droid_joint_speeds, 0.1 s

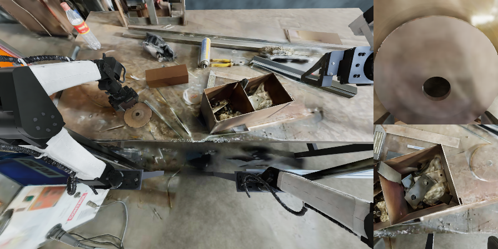R joints -14 76 99 -83 -7 -12, 275 -356 311, 51 0 -86, 1 -100 0, 94. L joints 1 113 77 -53 -1 -42, 361 317 19, 2 1 -100, 68 -73 1, 79. Camera 45 -1 554, 36 2 -93, 1 -100 -2

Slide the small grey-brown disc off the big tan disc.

[0.00, 0.00, 0.00, 0.00, 0.00, 0.00, 0.00, 0.08, 0.11, 0.14, -0.03, 0.01, 0.08, 0.17]
